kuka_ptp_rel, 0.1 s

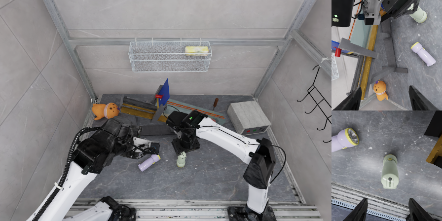R joints 50 110 103 -79 -1 29, 241 -13 163, 2 6 -100, 34 -94 -5, 61. L joints -34 57 75 -64 -4 72, 225 172 311, 61 -33 -72, -73 12 -67, 72. Camera -114 72 896, 63 0 -77, -1 -100 0

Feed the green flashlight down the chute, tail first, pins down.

R: PTP_REL {A1 0.04, A2 0.07, A3 0.09, A4 -0.03, A5 0.01, A6 0.05}
R: GRIP(61.9)
L: PTP_REL {A1 0.05, A2 0.05, A3 0.11, A4 -0.03, A5 0.09, A6 0.03}
L: GRIP(72.0)
